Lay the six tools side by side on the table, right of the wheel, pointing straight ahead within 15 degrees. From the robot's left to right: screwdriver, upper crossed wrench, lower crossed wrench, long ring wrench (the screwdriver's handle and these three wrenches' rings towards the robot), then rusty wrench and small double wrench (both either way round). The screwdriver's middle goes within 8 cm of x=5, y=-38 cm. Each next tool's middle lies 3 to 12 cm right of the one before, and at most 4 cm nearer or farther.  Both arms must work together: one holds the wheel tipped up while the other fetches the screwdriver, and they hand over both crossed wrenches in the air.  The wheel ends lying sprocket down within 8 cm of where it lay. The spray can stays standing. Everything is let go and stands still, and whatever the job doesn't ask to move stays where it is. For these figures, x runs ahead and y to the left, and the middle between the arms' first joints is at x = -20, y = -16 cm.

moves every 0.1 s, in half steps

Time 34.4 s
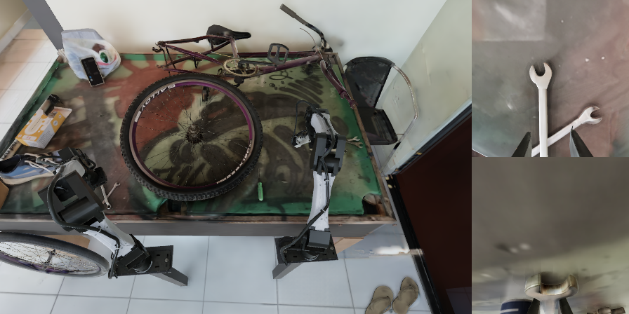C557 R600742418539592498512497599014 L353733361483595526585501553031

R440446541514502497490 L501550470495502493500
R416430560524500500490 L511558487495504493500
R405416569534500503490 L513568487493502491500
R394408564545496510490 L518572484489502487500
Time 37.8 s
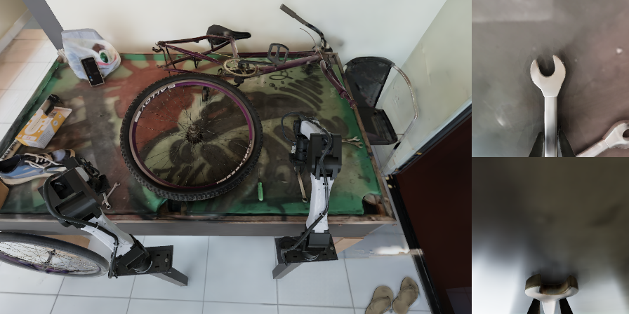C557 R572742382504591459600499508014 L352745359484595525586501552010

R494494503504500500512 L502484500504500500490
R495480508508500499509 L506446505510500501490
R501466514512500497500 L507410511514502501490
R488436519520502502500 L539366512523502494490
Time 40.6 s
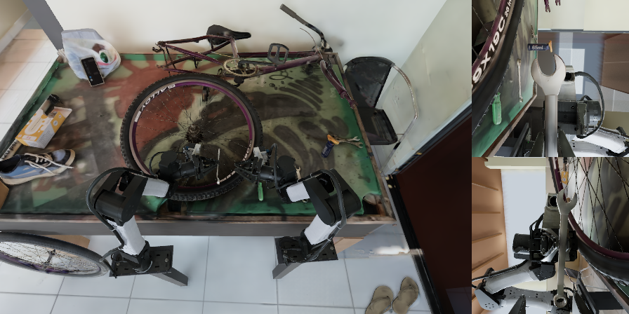C557 R500699366403503524503600497037 L486705373594509533507400505010

R489486505497506506500 L548448529503494484490
R491482505502504504500 L525446528505492486490
R492482503 L518444526509492489490
R492482501 L512446523511492491490
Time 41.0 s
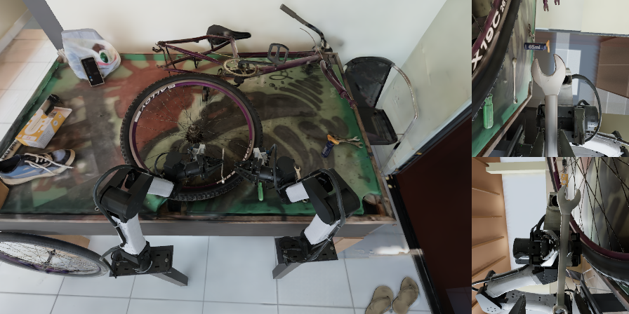C557 R500699366403503526502600495037 L489705374594507533505400508010

R492482501 L512446521513494491490
R492482501 L512446521513494493490
R496482502 L512448519513494493490
R498482504 L509456515511496493490
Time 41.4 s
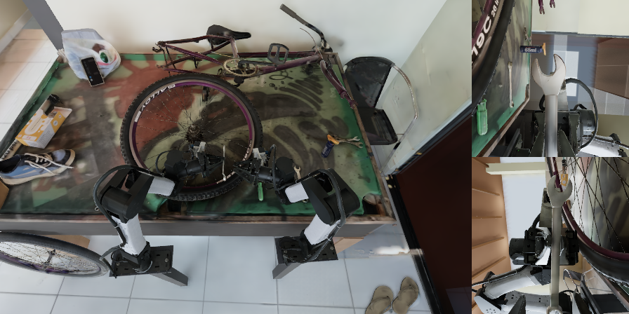C557 R499699366404503526502600495037 L490702376594505535503400506010

R498482504 L503466508507496495490
R498482502 L501474506506498497490
R498484502 L500480502
R498488502 L500482498
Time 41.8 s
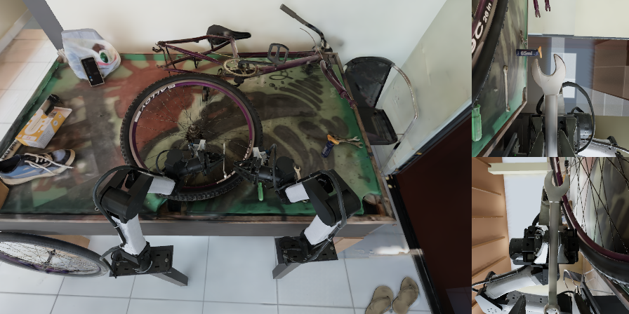C557 R499697366404502527501600497037 L491700377593503537502400504010

R498494502 L500486498
L500494498
hold
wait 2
R486502501
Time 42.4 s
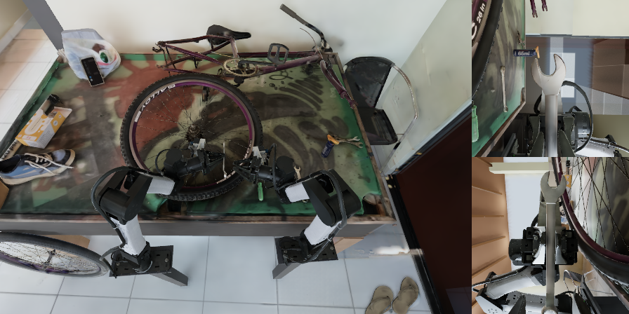C557 R499696366404501526500600497037 L491698377593502537501400503010

R472502503498498500500
R457504508
R448512517494500497500
R458522518490502495500
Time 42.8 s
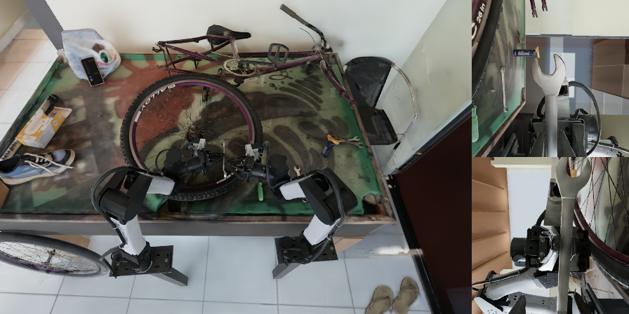C557 R491694367403500523499600499037 L491698377593502537501400503010

R470524517492504495500
R487522513494504497495
R493524511494504497495
R497522508494502497490
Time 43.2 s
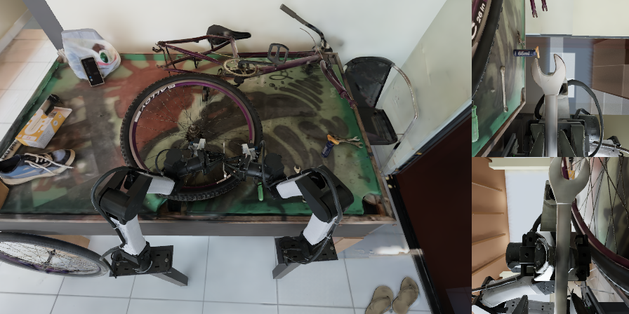C557 R489695368403500524500600498031 L491698377593502537501400503010

R497518506494502497493
R497518506496500498471
R497516506496500498473
R500506504500500500490 L500510500
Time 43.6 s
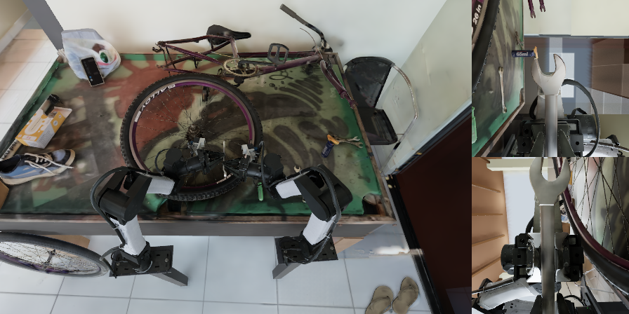C557 R488696368403502525501600497010 L491697377593501537501400502010

R500506504498500500490 L500510500
R500506504498500500490 L500510500
R500506502 L500508498
R500506502 L502508498
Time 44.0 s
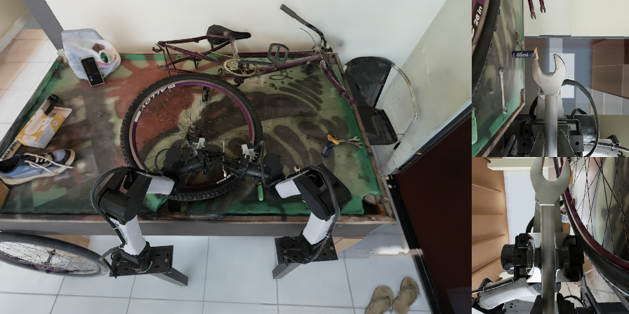C557 R488696368403501524500600497010 L490697377593501537501400502010

R502504502 L502508498
R502504502 L502508498
R502504500 L502506498
R502504500 L502506498
L502506498
L502506498
L502506498
L502506498
L502504498
L502504498
L502502498
L502502496
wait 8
L500502498500502500525
L500502498500502500525
